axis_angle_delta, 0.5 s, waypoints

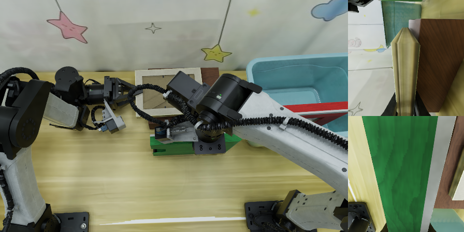R 188 -93 133, -2 -2 -100, 100 0 -2, 26. L 348 70 73, 2 -100 -2, -1 2 -100, 20. Camera 57 6 721, 32 -5 -95, -5 -100 3

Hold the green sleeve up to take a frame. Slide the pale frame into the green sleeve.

right position: 0.2 0.9 8.9; rotation: 0.71 -0.68 0.19 13.8; gripper: 0.0
left position: -1.2 2.3 7.0; rotation: -0.04 0.99 0.15 23.5; gripper: 0.0
